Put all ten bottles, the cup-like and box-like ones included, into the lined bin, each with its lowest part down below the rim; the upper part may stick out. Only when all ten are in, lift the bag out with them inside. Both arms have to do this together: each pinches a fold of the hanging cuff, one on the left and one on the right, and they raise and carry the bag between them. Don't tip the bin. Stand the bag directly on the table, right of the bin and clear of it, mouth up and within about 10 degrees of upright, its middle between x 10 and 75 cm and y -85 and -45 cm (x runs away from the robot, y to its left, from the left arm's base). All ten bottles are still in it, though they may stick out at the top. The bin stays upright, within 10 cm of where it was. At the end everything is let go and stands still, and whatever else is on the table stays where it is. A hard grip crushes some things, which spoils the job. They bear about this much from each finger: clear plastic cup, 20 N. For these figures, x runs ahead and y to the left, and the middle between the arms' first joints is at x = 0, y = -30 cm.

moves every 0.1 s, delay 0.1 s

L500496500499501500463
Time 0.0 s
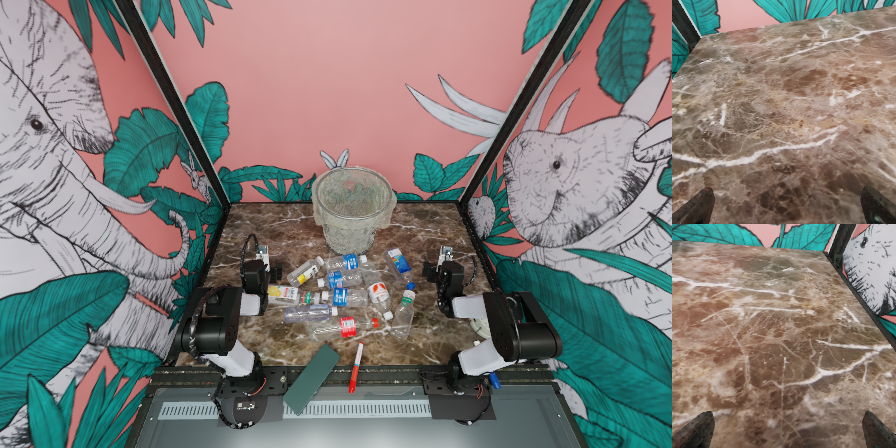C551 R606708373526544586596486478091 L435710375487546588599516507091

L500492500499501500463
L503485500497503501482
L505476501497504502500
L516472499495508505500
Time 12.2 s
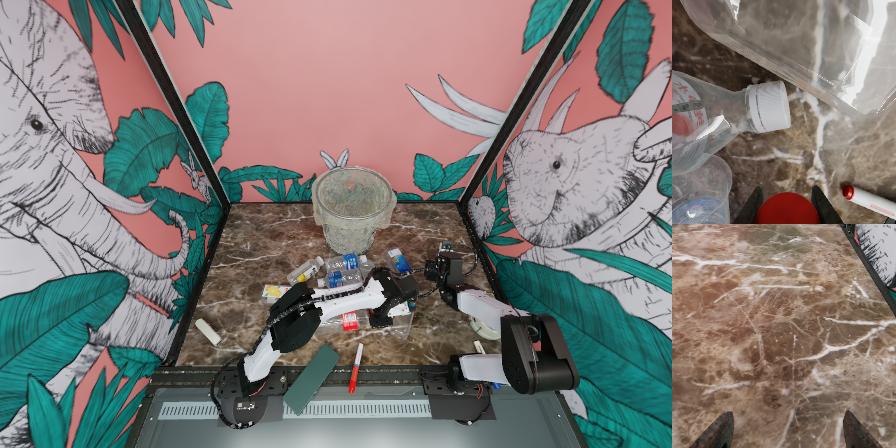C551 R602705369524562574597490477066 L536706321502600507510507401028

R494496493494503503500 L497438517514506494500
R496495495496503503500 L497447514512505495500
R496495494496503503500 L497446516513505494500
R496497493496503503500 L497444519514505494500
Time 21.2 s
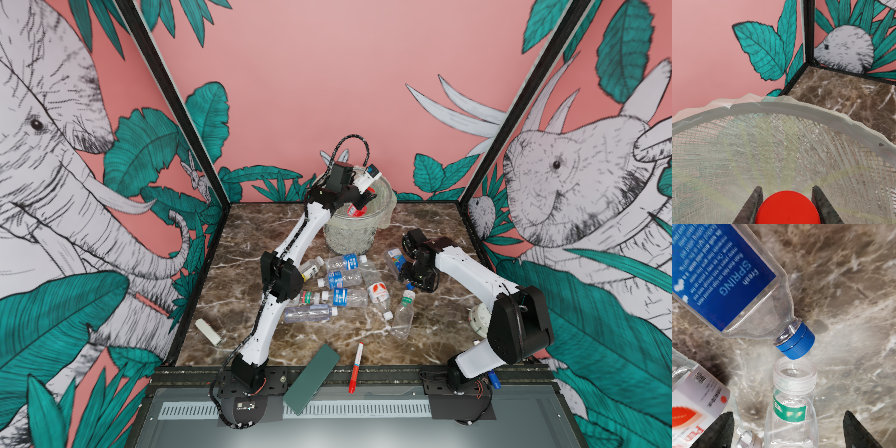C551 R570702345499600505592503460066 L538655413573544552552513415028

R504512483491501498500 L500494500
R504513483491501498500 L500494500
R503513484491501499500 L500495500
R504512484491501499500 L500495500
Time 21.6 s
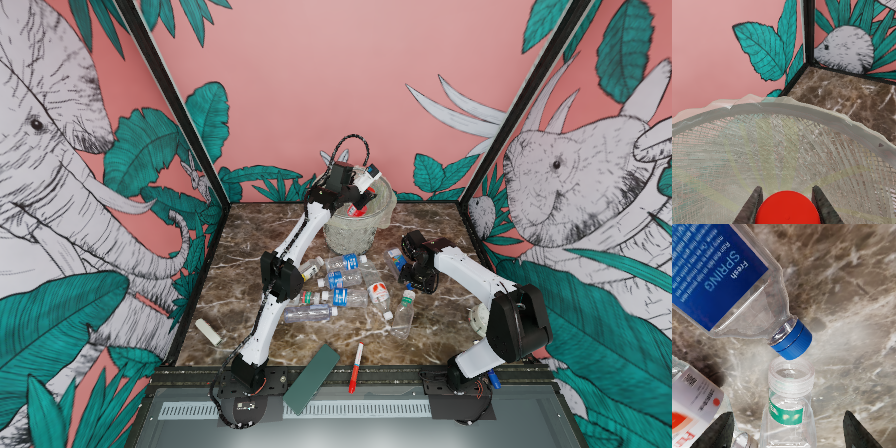C551 R571704344500600502592501460066 L538654413573544552552513415028

R504512483491501499500 L500498499
R504512483491501498500 L500501498500500501500
R504512483491501498500 L500503498
R504513484491501498500 L500500496499501501500
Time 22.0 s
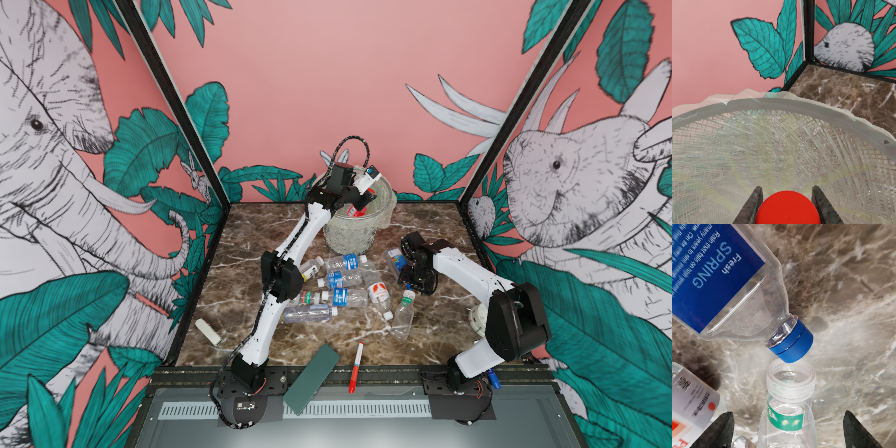C551 R571706343500600501592501460066 L538656414573545551552513415028

R504514485492501499500 L500502496
R504513485492501499500 L501504496499501502500
R504514486493501499500 L501507495498501503500
R503513487493501499500 L501509495497501503500
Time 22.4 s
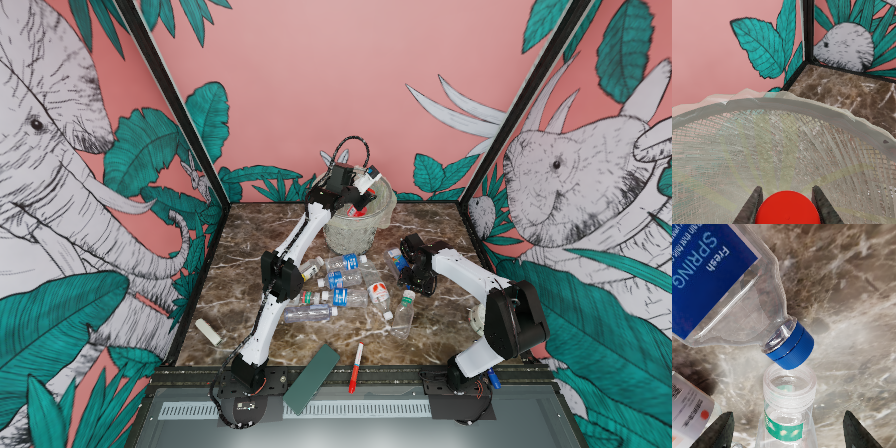C551 R571708343500600500592500460066 L538656413573545551551513415028

R503513486493501498500 L501510494497501503500
R503514486493501498500 L502511495497502503500
R504514486493501498500 L503513495497502504500
R504514486493501499500 L503514494497502504500
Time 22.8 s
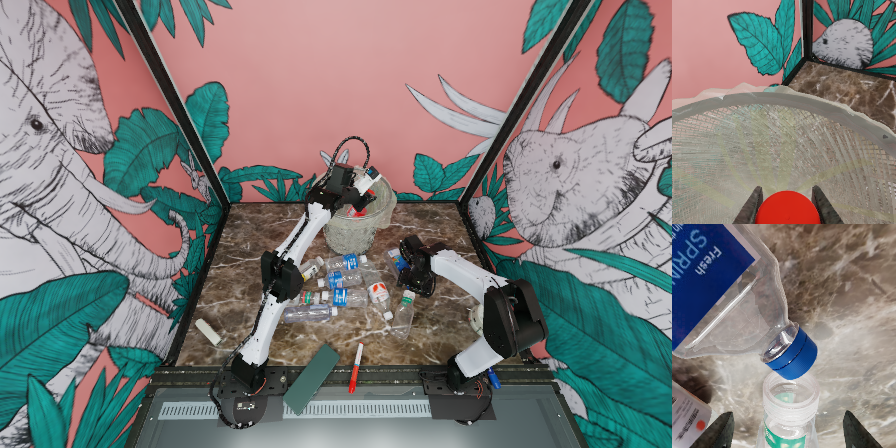C551 R571711343500600500592500460066 L538658413573547550551512415028

R504513486493501499500 L503515494497502504500
R503514486493500499500 L502516494497502504500
R503513486493500499500 L502518495497502505500
R503514486493500499500 L503519494497502505500
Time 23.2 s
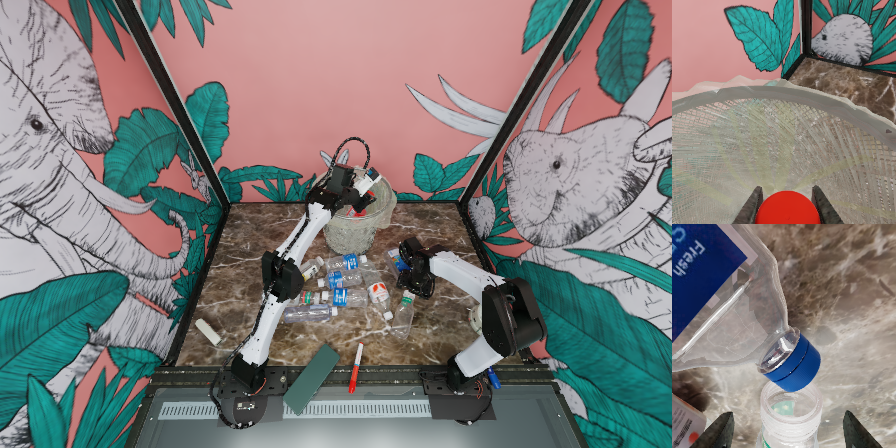C551 R571713343500600500592500460066 L537659413572548549551511415028

R504514486493500498500 L503519494497502505500
R504513486493500498500 L502520495497502505500
R503513488493500499500 L503521494496502505500
R502513489494500499500 L503523494496502505500
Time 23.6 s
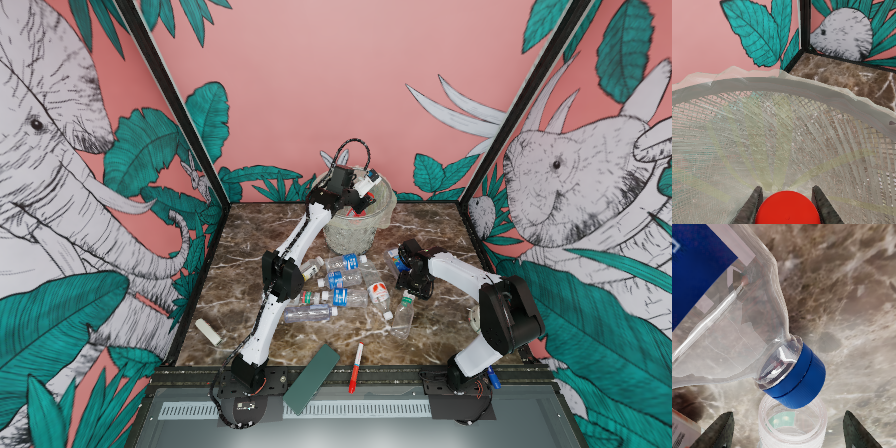C551 R571716343500600500592501460066 L537661412572550548550511414028

R502513489495500499500 L503523494495503505500
R503513489496500499500 L504522494496503505500
R503513490496500499500 L504517494497502504500
R502513491496500499500 L503510494498502503500
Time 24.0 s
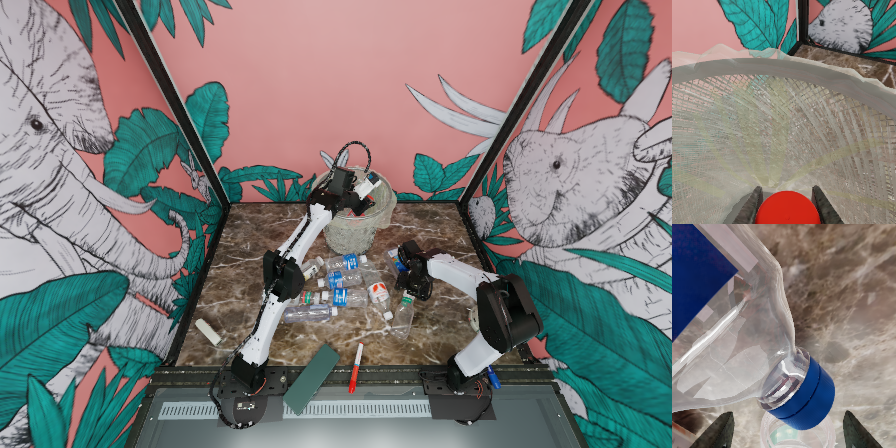C551 R571718343499600502592501460066 L537665412571553546549510414028

R502510490495500499500 L503507495499502503500
R503509488494500499500 L503507495499502503500
R504507487493500498500 L503507495499502503500
R504507485493500498500 L504506495499502502500
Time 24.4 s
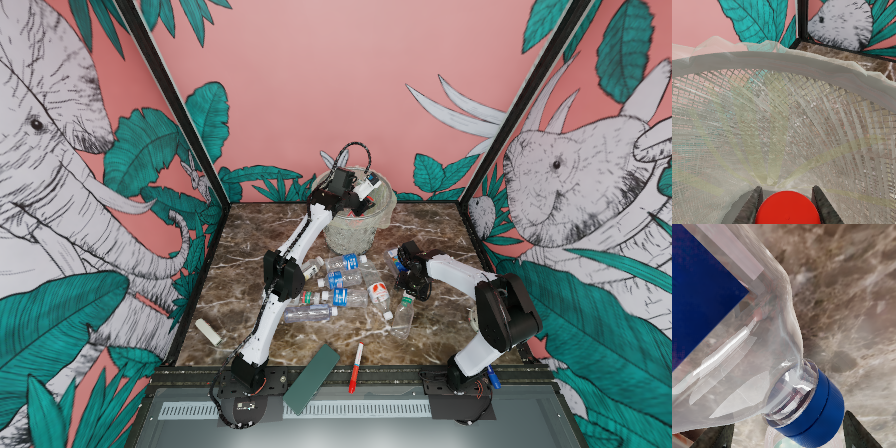C551 R570719345498600503592503460066 L537665412571553546549509413028

R504507485493500498500 L504506495
R504506485493500498500 L504506495
R505506485493500498500 L504506495
R505506485493500498500 L504506495
R505506485493500498500 L504506495
R504506485493500498500 L504506495
R504506485493500498500 L504506495
R504506487494500499500 L504506495
R504506487494500499500 L504506496
R504505488494500499500 L504506495
R502504488495500499500 L504506495
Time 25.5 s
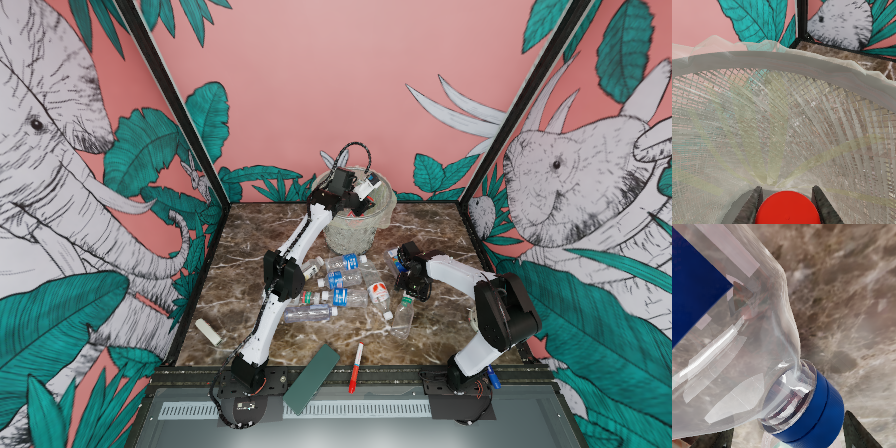C551 R570720344499600502592502460066 L537665412571553546549509413028

R502504489495500499500 L504506496
R503504489495500499500 L504506496
R503504489495500499500 L503505496
R503504489495500499500 L503505496
R502504489495500499500 L503506496
R502504489495500499500 L503506496
R503504489495500499500 L503506496
R503504490495500499500 L503506496
R503504489495500499500 L503506496
R502504489495500499500 L503505496
R503504489495500499500 L503505497
R503504489495500499500 L501505498
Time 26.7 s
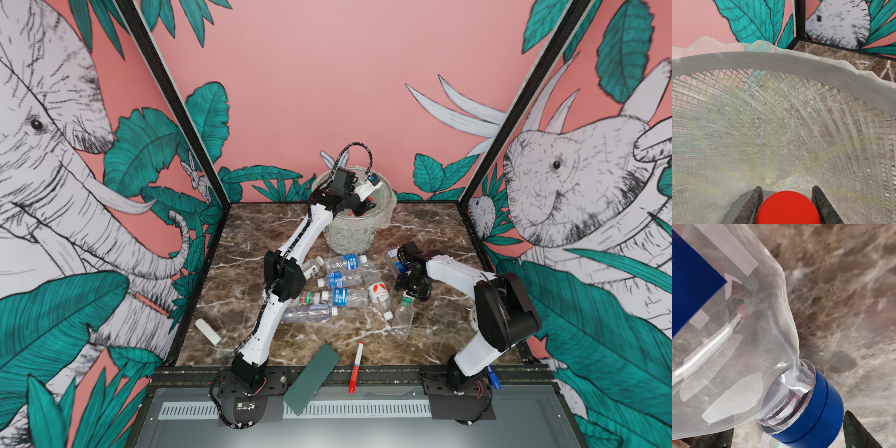C551 R570720344499600502592502460066 L538665411571554545548510413028

R503504489495500499500 L500504499
R502504489495500499500
R503504489495500499500
R504505486493500498495 L500502500500500501522
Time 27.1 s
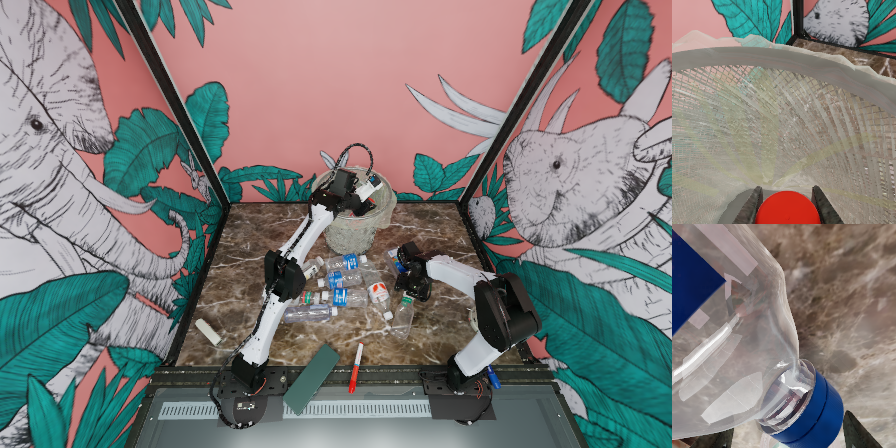C551 R570720344499600502592502460066 L538666411571554545548510413028

R505507482491500498495 L500502500500500501522
R505507482491500498495 L500501500500500501514
R505506483492500498495
R504505484493500498495 L497496500499499499500
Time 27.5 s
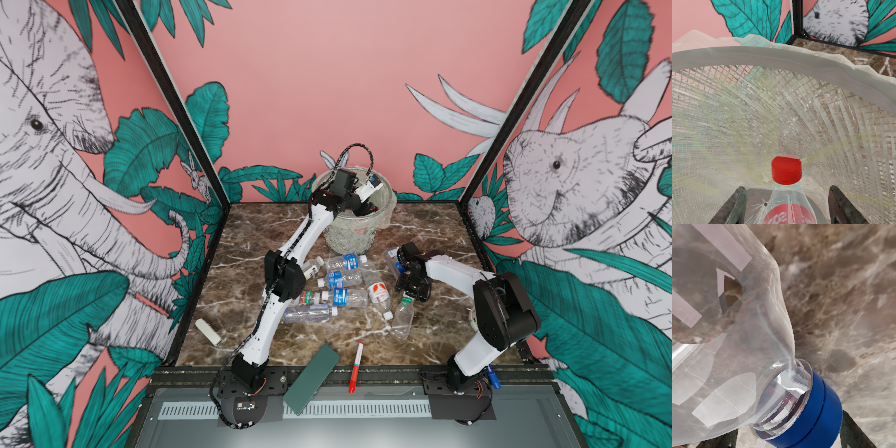C551 R571720343499600501592501460060 L538666411571555545547510412050

R503504485493500499495 L494490500
R503504486493500499495 L488480505499496495500
R504504486493500499495 L482470509500493492500
R503504486494500499495 L475460513499488489500
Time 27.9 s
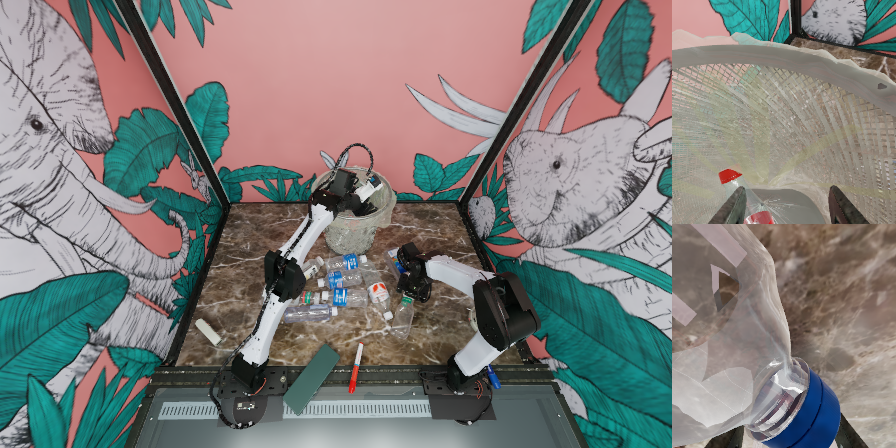C551 R571720343500600500592500460053 L538666410571555544547509412050

R503504487494500498495 L466450516499483487500
R503504487494500498495 L471449511500485489500
R504503487494500499495 L469442504500483490500
R504503487494500499495 L467441498498480491500
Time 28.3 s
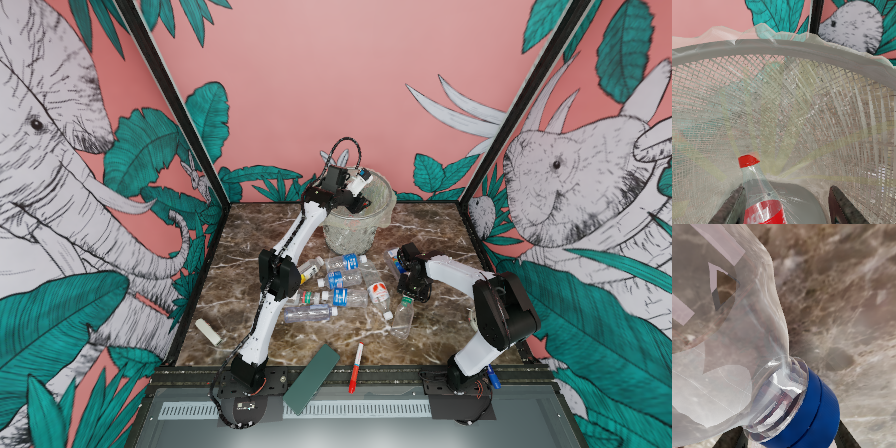C551 R571721343500600500592500460046 L531663414569553549557500418050

R503503487494500499495 L460442491496477491500
R503503487494500499495 L455446485493475492500
R503497487494500499495 L451454482491474494500
R503491487494500499495 L452459481491473494500
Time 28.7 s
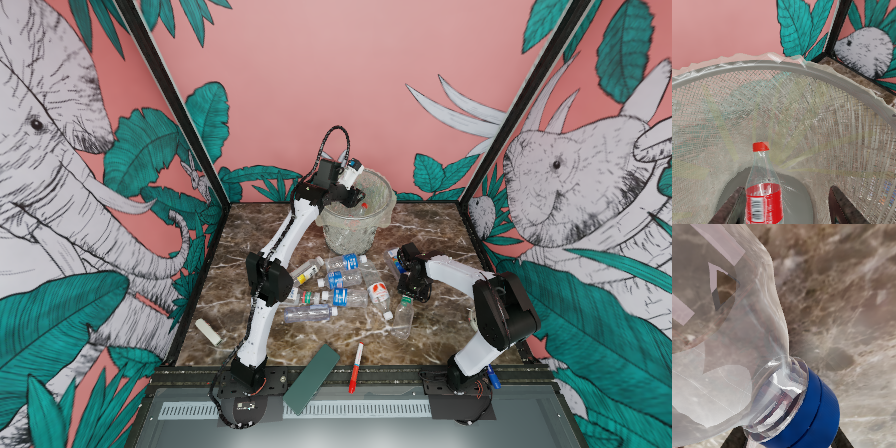C551 R571721343500600500592500460040 L523651411564552557570492429050

R502478488496500500495 L451471478488473495500
R501465491498500501495 L451477475487473496500
R499453497501501502508 L453480477488474496500
R498449499502501503500 L455483477490476496500
